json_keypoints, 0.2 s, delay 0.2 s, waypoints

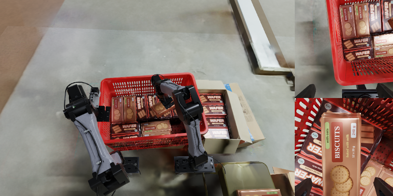R 402 -80 513, 15 -26 -95, -85 -52 1, 92. L 201 281 769, 34 1 -94, -2 -100 -2, 91. Camera -104 46 1480, 48 0 -88, -1 -100 0
{"right": {"points": [383.8, -48.8, 627.6, 449.7, -51.2, 512.9, 354.6, -109.6, 513.7]}, "left": {"points": [159.9, 279.9, 881.5, 199.4, 225.9, 767.5, 202.0, 336.8, 769.9]}}

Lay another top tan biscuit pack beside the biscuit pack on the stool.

{"right": {"points": [390.0, -47.3, 604.3, 458.1, -53.8, 490.9, 362.2, -111.2, 491.7]}, "left": {"points": [139.0, 283.9, 878.4, 182.9, 227.5, 767.0, 182.5, 339.5, 766.4]}}
